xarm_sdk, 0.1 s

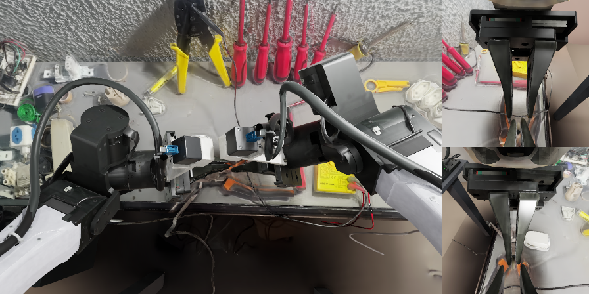R 356 29 121, -16 80 -57, 98 18 -3, 15. L 352 55 115, 18 -92 -34, -98 -20 5, 3. Camera 276 23 609, 21 7 -98, 8 -100 -5
right.set_servo_cartesian([356.0, 28.6, 121.3, -177.4, -55.0, 98.2])
right.set_gripper_position(140)
left.set_servo_cartesian([352.2, 54.7, 115.3, 171.4, -70.0, -70.1])
left.set_gripper_position(30)

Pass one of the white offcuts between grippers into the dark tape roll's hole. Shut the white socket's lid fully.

right.set_servo_cartesian([356.1, 28.6, 121.4, -177.4, -55.1, 98.2])
left.set_servo_cartesian([351.5, 52.8, 128.9, 176.2, -71.8, -75.7])
left.set_gripper_position(0)
